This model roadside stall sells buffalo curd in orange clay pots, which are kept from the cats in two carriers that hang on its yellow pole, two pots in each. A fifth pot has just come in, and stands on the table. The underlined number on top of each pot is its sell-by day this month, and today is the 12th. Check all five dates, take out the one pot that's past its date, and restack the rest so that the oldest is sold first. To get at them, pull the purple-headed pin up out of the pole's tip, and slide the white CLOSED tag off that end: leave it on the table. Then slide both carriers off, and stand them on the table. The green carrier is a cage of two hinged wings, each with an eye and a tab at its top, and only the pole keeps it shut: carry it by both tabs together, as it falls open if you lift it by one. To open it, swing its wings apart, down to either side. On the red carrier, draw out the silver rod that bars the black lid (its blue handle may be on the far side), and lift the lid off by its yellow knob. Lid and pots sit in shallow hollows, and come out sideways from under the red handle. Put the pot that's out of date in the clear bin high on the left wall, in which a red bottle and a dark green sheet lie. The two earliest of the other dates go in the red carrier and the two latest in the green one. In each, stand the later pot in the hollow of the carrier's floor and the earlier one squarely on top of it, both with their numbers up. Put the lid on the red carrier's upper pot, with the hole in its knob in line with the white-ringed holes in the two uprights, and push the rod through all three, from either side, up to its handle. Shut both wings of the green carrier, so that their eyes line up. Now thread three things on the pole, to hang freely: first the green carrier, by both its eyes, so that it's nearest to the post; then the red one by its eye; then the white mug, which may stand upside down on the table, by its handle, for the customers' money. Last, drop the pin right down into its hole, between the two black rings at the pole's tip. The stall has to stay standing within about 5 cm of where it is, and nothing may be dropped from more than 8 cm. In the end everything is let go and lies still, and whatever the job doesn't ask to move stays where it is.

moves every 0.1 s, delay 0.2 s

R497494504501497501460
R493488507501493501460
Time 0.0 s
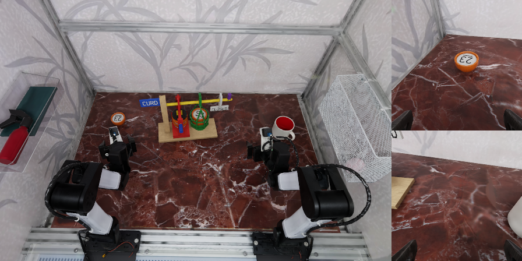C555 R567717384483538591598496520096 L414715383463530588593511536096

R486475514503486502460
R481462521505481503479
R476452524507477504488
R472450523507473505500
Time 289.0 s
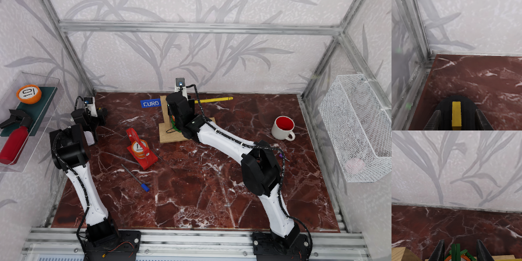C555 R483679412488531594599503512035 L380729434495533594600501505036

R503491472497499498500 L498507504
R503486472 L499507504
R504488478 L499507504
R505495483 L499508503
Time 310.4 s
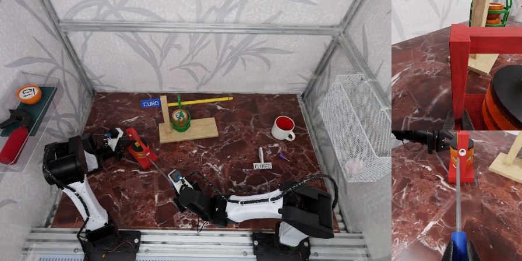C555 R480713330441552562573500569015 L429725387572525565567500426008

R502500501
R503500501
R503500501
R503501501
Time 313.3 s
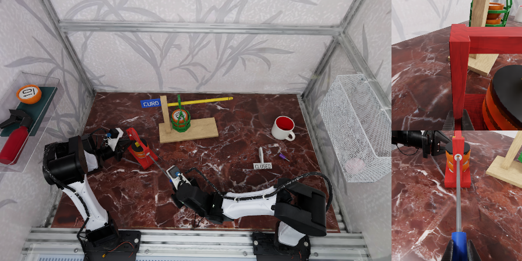C555 R478713334442551564574500567015 L429725387572525565567500426008

R500502500
R500503500
R500502500
hold
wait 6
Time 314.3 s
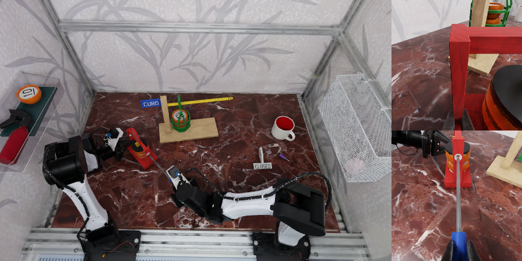C555 R478713334442551564574500567015 L429725387572525565567500426008

R500502500499500499490
R499503501
R497503502
R495502503
R493499503
R492497503500500500490
R494497501
R494497501
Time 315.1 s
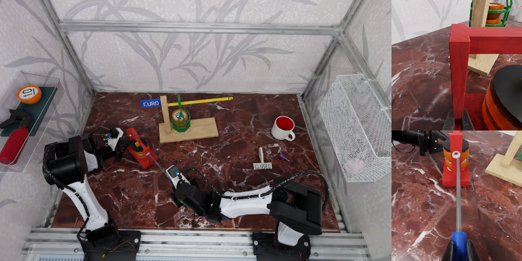C555 R477714335444552564575499566015 L429725387572525565567500426008

R494497501
R494497501
R494497501
R494497501
R494497501
R494497501
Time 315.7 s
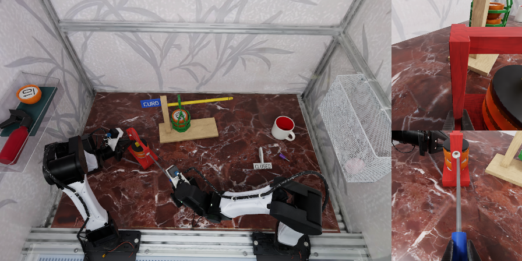C555 R477714335444552565575499566015 L429725388572525565567500426008

R494497501
R494497501
R494497501
R495497501
R495497501
R498497499
R500498497
R503498496
R505498494
R507499493499498501490
R510499492
R508497493
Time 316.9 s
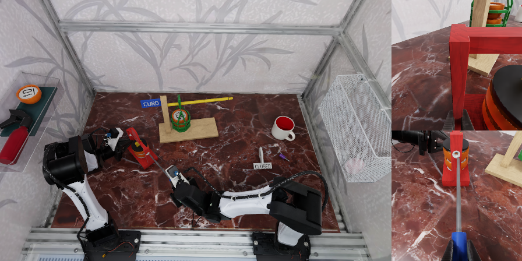C555 R478715335444552565575498566015 L429725388572525565567500426008

R505493493
R502491494500498503490
R502492494
R502493494
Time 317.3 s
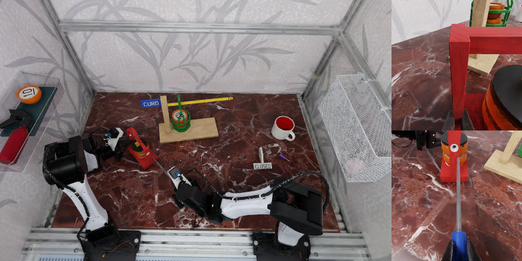C555 R479716334445553564575498566015 L429725388572525565567500426008

R503493495
R502494496
R500496497
R500499498
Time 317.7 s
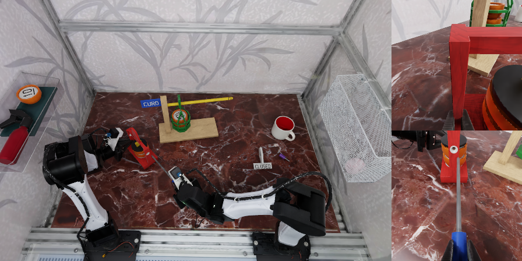C555 R480714334444552564575499566015 L429725388572525565567500426008

hold
hold
hold
hold
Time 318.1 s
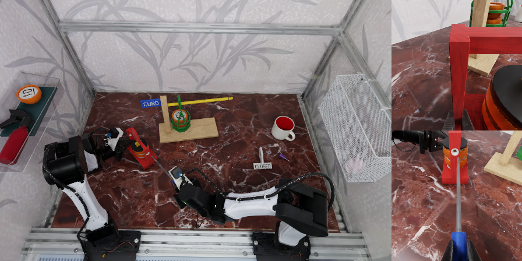C555 R480714333443552564574499567015 L429725388572525565567500426008

hold
R497499500
R494498500
R491496501
R491496501
R491497501
R494500501
R495502501
R496503501
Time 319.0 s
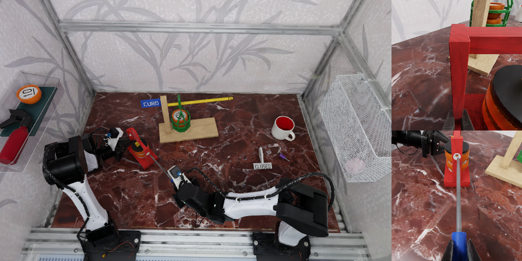C555 R479712333442551564574500567015 L429725388572525565567500426008

R496502501
R496503501
R498505500
R500506500
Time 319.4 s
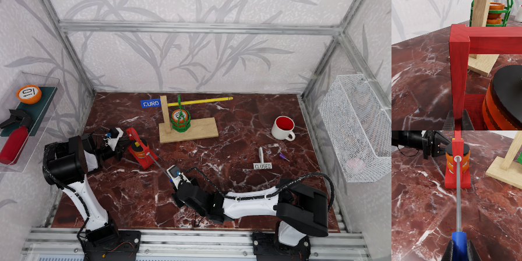C555 R477711334442550564574500567015 L429725388572525565567501426008

R501504500
hold
hold
hold
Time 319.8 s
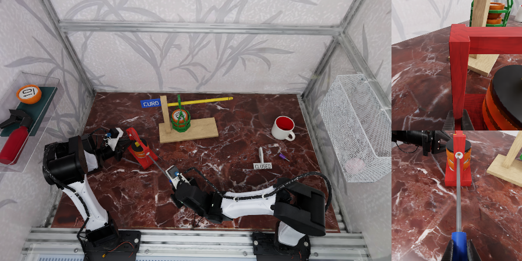C555 R477713333443552563574499567015 L429725388572525565567501426008

R499499502500501501490
R498499504
R497499505
R496498506501501502490
R496498507
R495497507
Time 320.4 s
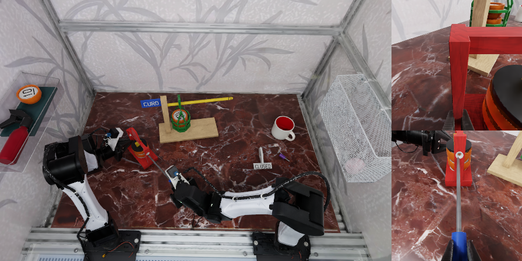C555 R477714334443552563574499567015 L429725388572525565567501426008

R496495506
R496494505
R497494505
R497494505
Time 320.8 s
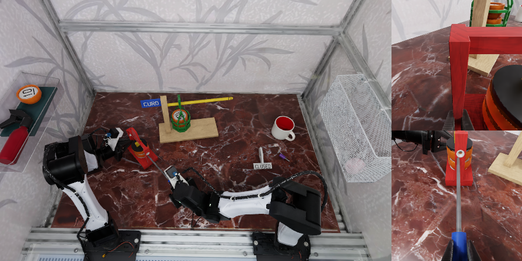C555 R476714334443553563574499567015 L429725388572525565567501426008

R496494505
R496494505
R497494505
R497494504
R497494504
R497494504
R497494504
R497494504
R497494504
R499495502
R501495500
R504496498501500502490
R506497496
R508497494500500501490
R510498493
R510498493
R510498493
R510498494
R510499494
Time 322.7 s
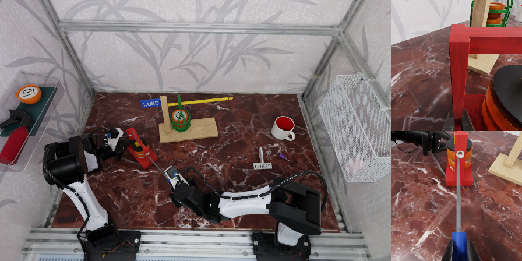C555 R476714334443552563574500567015 L429725388572525565567501426008

R509499496
R506502497
R504505497
R502505497
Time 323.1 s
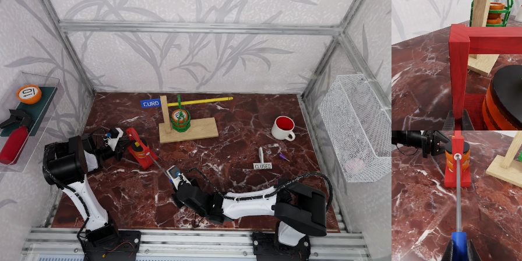C555 R478712334442551564575501567015 L429725388572525565567501426008

R502504497
R501503498
R501503499
R501502500
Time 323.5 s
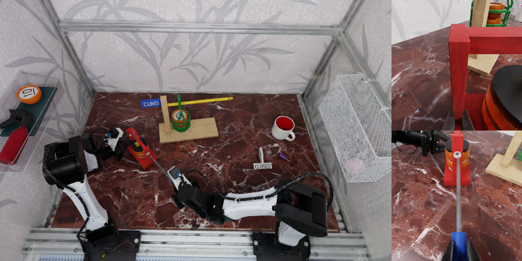C555 R479713333443552564575500567015 L429725388572525565567501426008

hold
hold
hold
hold
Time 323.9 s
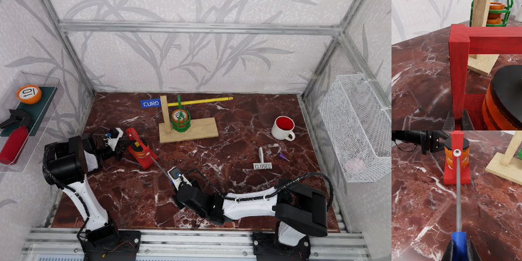C555 R479714333443552564575500567015 L429725388572525565567501426008

R497499501
R495498503501499501490
R494498503
R494498503
R494498503
R494498503
R494497503
R494498503
R494498502
R494499501
R495499500
R496499500
R498499500
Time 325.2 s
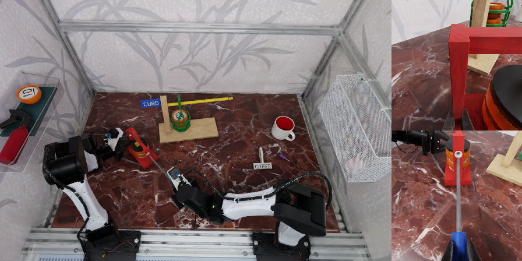C555 R478714333443551564574499567015 L429725388572525565567501426008

hold
hold
hold
hold
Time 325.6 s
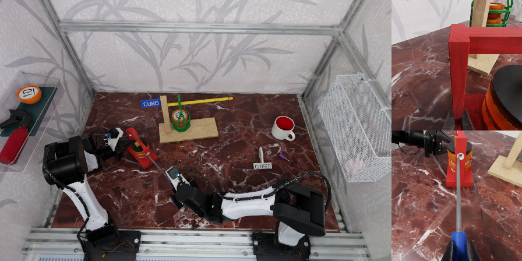C555 R477713333442551563574500568015 L429725388572525565567501426008

R502501502499501499490
R503501504
R503502503
R504503503
R503503501
R503503501
R503503501
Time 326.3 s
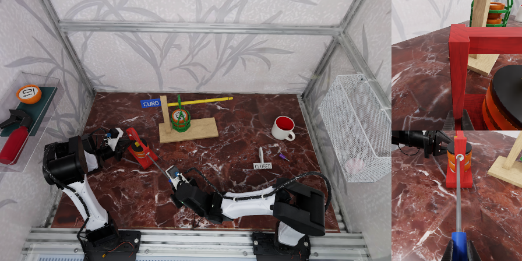C555 R477713333442551563574500568015 L429725388572525565567501426008

R503503501
R503503501
R503502501
R502502500
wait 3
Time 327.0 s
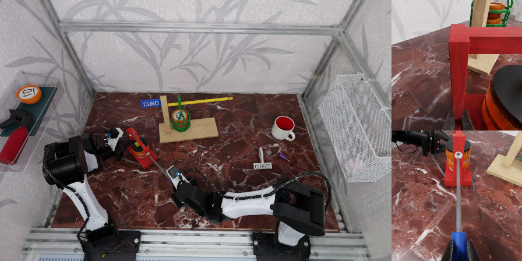C555 R478714334443552563574500567015 L429725388572525565567501426008

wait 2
R499498501500501501490
R498497503
R496497504
R494497505
R494499505501502501490
R494500505
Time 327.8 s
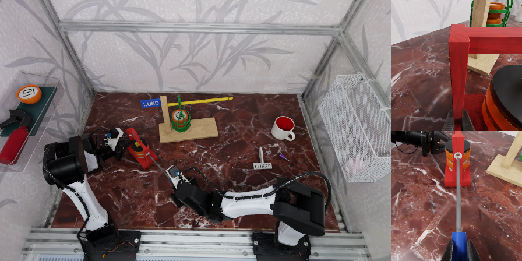C555 R477713334443551564574500567015 L429725388572525565567501426008

R497501504
R498499503
R498497503
R498498503
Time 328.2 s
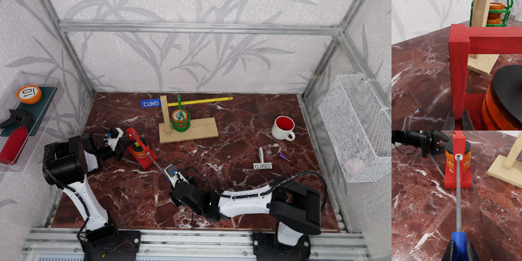C555 R476714335443552564574500567015 L429725388572525565567501426008

R498498503
R499498503
R499498502
R499498502
R499498502
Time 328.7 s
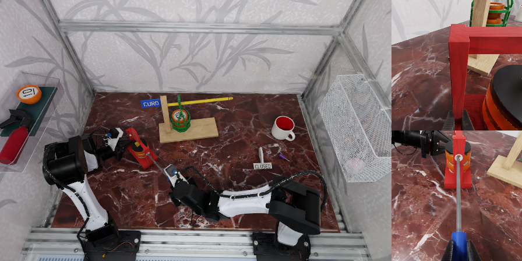C555 R476714335443552564575499566015 L429725388572525565567501426008

R500498501
R500498501
hold
hold
hold
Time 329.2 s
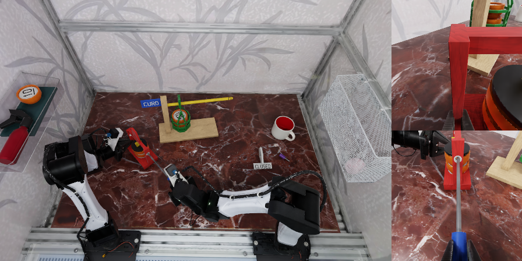C555 R475713336443551565575500566015 L429725388572525565567501426008

hold
R498500503500499500490
R496501506500497500490
R491501511
R487500514
R488500513
R489500510
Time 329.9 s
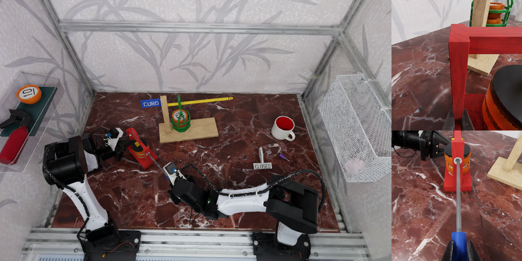C555 R473713338442551564575501567015 L429725388572525565567501426008

R491500508
R492500508
R492500507
R492500507
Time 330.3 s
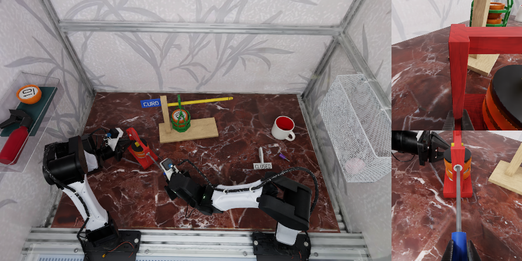C555 R471713342442551564575501567015 L429725388572525565567501426008

R492500507
R493500506
R496500503
R498500501
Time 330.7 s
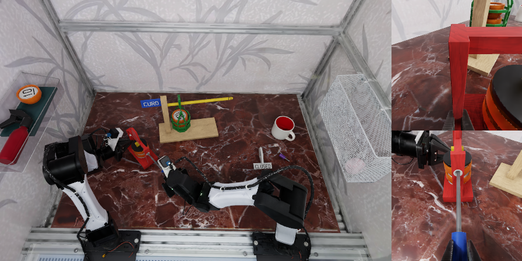C555 R468713344442551564575501567015 L429725388572525565567501426008

hold
hold
R495500504
R492500507
R489500510
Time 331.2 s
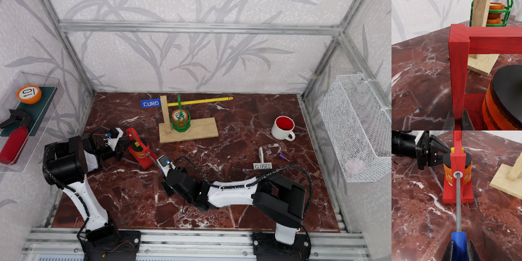C555 R468713344442551564574501567015 L429725388572525565567501426008

R489500510
R487500512
R485500513
R487500512
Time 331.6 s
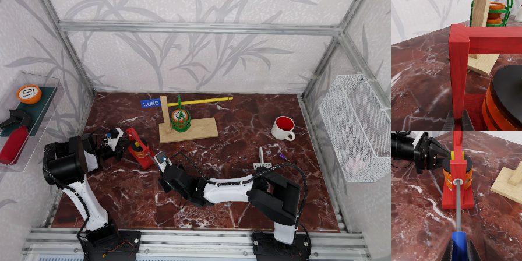C555 R465713348442551564574500567015 L429725388572525565567501426008

R489500510
R491500508
R491500507
R492500506
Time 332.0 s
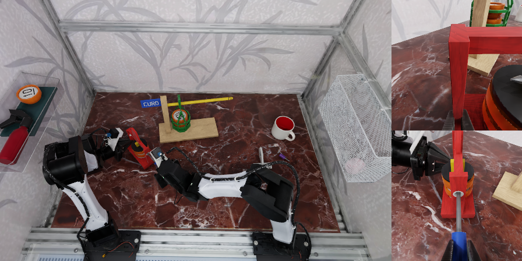C555 R461713353442551564574500567015 L429725388572525565567501426008

R492501505
R492501505500499500490
R492501505
R494501503
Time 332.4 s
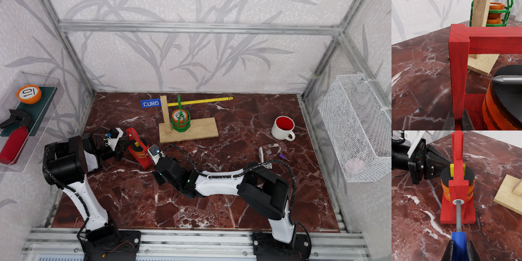C555 R459713355442551564574500567015 L429725388572525565567501426008

R496501501
R498501499
R498501499
R498501499
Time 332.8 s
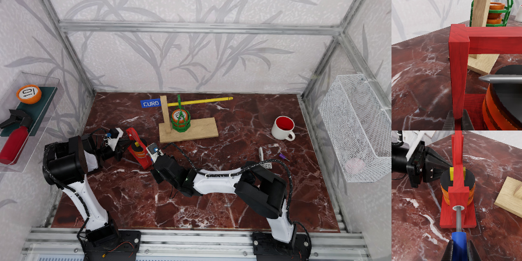C555 R458713356442551564574500567015 L429725388572525565567501426008

R498501499
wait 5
R497501501
R495500504
R494500506
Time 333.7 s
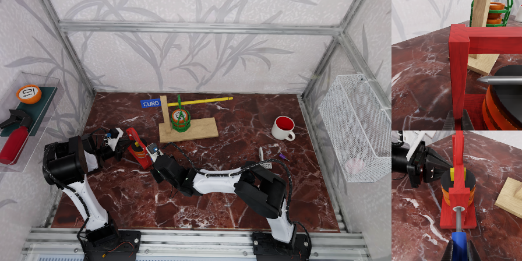C555 R457713356442551564574500567015 L429725388572525565567501426008

R494500506
R493500506
R493500506
R495500504
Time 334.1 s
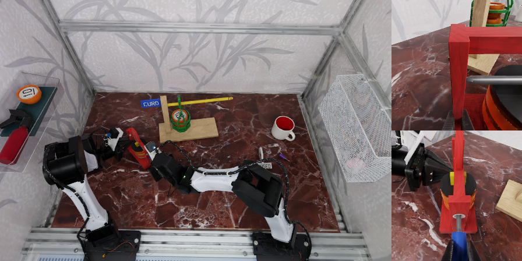C555 R455713359442551564574500567015 L429725388572525565567501426008

R496500504
R495500505
R494500506
R493500506
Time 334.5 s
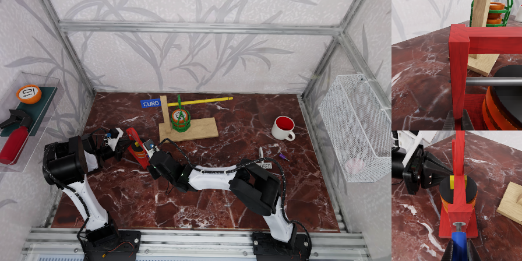C555 R454713361442551564574500567015 L429725388572525565567501426008

R495500504
R497500502
hold
hold
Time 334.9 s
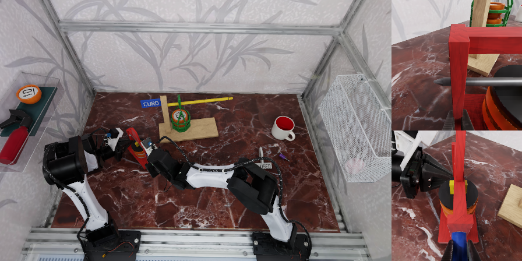C555 R452713362443551564574500567015 L429725388572525565567501426008

hold
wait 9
R498500501500500501521 L500501500499500500521
R498500501500500501521 L501501499499500500521
R499500500500500500516 L501499500499500499516
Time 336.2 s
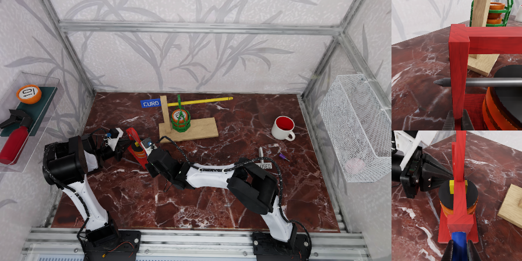C555 R452713362442551564574500567019 L428726388571526565567501426012

R504503499 L499492503
R505504499 L498488505503501498500
R505504499 L498489505503501498500
R505504499 L498489505503501498500
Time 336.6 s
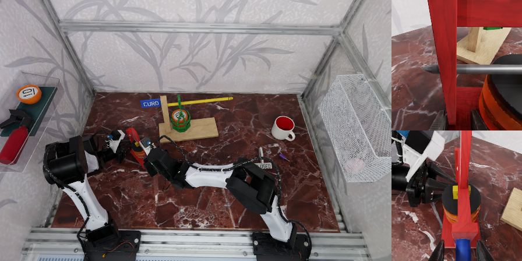C555 R450712362441550563574501568035 L429728386571528565568500426027

R505504499 L499490504503501498500
R505504499 L500493502
R504503499 L500495501
R508494494 L494492494
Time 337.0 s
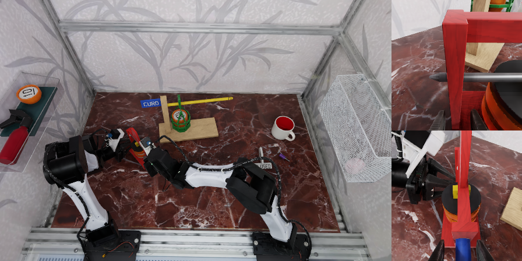C555 R451713362441550563574501568035 L429727387572526565567500426027

R512485489 L487489488
R512468489501500501500 L478485480500498501500
R507446492503500504500 L474482473500496502500
R502439495504501506500 L479486472499496501500
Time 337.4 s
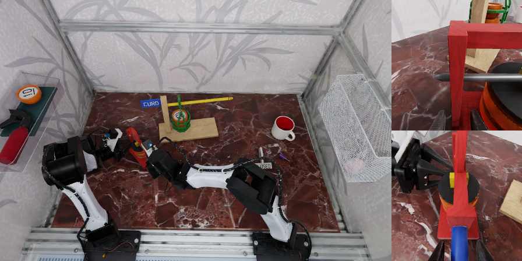C555 R455715360444555562574499568035 L426724386572525565568500426027

R494440503506501507500 L488496471498493500500
R486444510507500508500 L493503472497490499500
R480444514508500509500 L493504473497487499500
R485457510506500507500 L491500485499489501500
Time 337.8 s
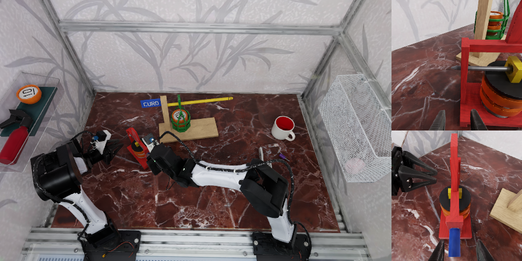C555 R454701361442550564574500567035 L420720378567525570572500431027

R481465514507500507500 L484496487501484503500
R478474520508500507500 L480496483501480503500
R481482519507501505500 L483499483500482502500
R487489513505501504500 L482491484500480503500
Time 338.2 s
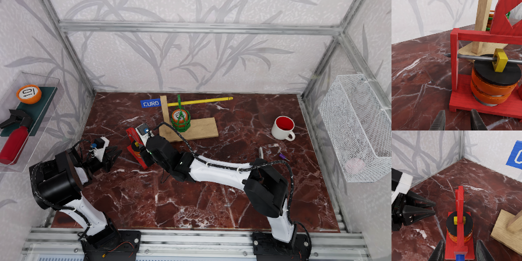C555 R448688365438541567573501568035 L418720371558525577580498440027

R493493505503500503500 L482485483499477503500
R493490503503500503500 L488474480497477503500
R493490503502500504500 L493467484496480502500
R494490503502500504500 L497467487492482500500
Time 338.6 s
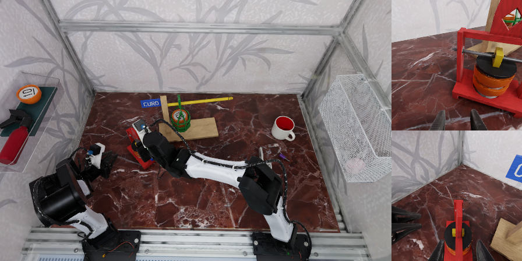C555 R447688368438539568574499568035 L415714365543524587590501455027

R495492502502500503500 L502476486487484497500
R496495501 L506482486484486494500
R498498501 L505482487483486494500
L501497490484488494500
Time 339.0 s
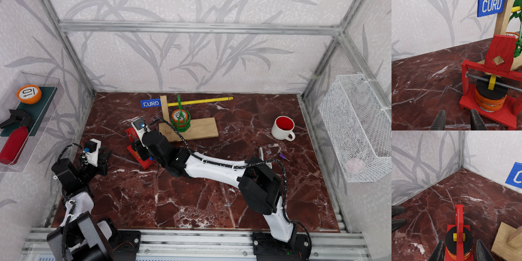C555 R446686368437536569574500568035 L416696362531523592594508467027

L500496489484488495500
L501491488485487496500
L504478487486487498500
L501482489491489500500
